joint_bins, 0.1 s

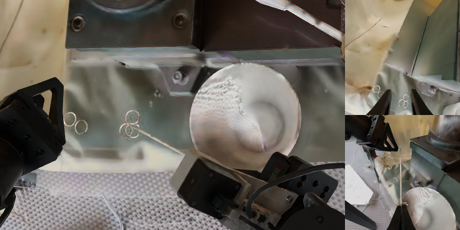R joints 41 59 7 33 -17 -7, 191 13 123, 47 82 -32, 87 -50 0, 2. L joints -11 48 24 -20 -8 -32, 265 209 112, 72 2 -69, 30 -91 29, 29. Camera 151 -200 722, 14 39 -91, 6 -92 -39

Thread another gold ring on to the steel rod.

128 128 128 128 128 128 0 126 139 121 135 124 132 81
